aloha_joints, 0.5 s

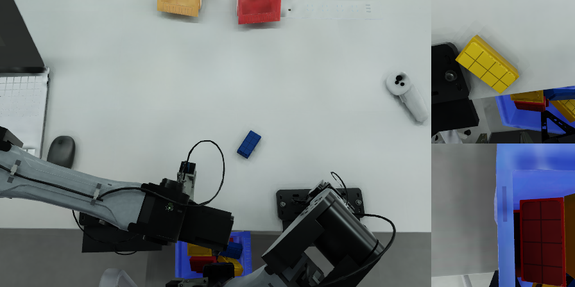R joints 129 112 54 -32 11 39, -162 20 256, 16 11 -98, 99 0 16, 7. L joints -106 62 42 -71 0 -95, -40 89 392, 0 0 -100, -20 -98 0, 28. Camera -82 17 1105, 29 -1 -96, -3 -100 0
[-1.849, 1.078, 0.739, -1.233, -0.001, -1.653, 0.31, 2.259, 1.958, 0.936, -0.564, 0.200, 0.675, 0.08]

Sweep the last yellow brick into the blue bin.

[-1.907, 1.160, 0.532, -0.952, -0.001, -1.615, 0.31, 2.257, 1.972, 0.931, -0.551, 0.174, 0.678, 0.00]
